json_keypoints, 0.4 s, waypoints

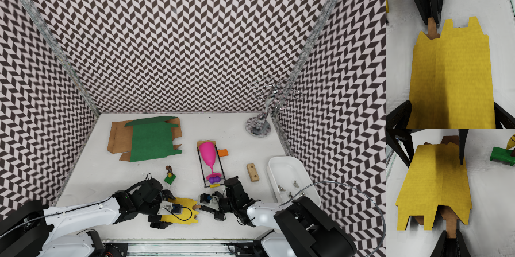R 162 -86 14, 9 83 -56, 99 -10 1, 12. L 147 45 23, 7 -59 -80, -98 9 -16, 91. Camera -42 -53 797, 64 0 -77, 0 -100 -1
{"right": {"points": [151.5, -185.2, 80.7, 146.2, -84.4, 13.9, 178.0, -87.6, 14.2]}, "left": {"points": [138.6, 115.2, 119.2, 92.7, 49.6, 14.0, 202.0, 39.5, 31.3]}}

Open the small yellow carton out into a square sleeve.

{"right": {"points": [146.8, -188.2, 76.5, 142.5, -88.7, 8.5, 167.9, -91.1, 8.0]}, "left": {"points": [166.3, 109.5, 136.3, 119.2, 46.8, 29.7, 228.9, 36.4, 45.5]}}
